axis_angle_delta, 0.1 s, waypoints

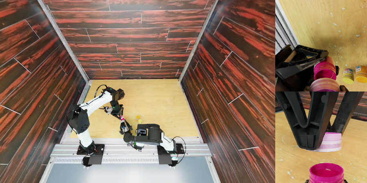R 196 65 85, 92 38 -7, 38 -92 12, 31. L 213 82 140, -36 -23 -90, 92 -22 -31, 32. Camera -112 -56 884, 62 0 -79, 0 -100 0

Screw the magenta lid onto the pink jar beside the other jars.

right position: 0.0 -0.1 0.0; rotation: 0.19 0.09 0.98 0.7; gripper: 1.8
left position: -0.5 -0.5 -0.9; rotation: -0.69 -0.51 -0.51 1.1; gripper: 1.8
